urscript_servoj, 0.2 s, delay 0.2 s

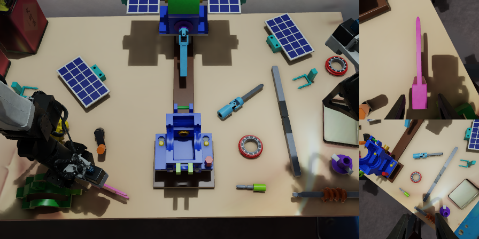R joints -7 82 62 -55 -24 -37, 301 -280 306, 29 38 -88, 57 -81 -16, 36. L joints -5 131 49 -19 27 113, 232 214 35, -22 -44 -87, -90 43 1, 44. Camera 12 -7 856, 41 0 -91, -1 -100 -1
servoj([-0.1231, 1.4354, 1.0894, -0.9582, -0.4234, -0.6458]) # right
rq_move(157) # right
servoj([-0.0810, 2.2915, 0.8482, -0.3328, 0.4790, 1.9774]) # left
rq_move(136) # left

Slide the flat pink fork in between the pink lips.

rq_move(158) # right
servoj([-0.1169, 2.3360, 0.8429, -0.2660, 0.5084, 1.9250]) # left
rq_move(135) # left
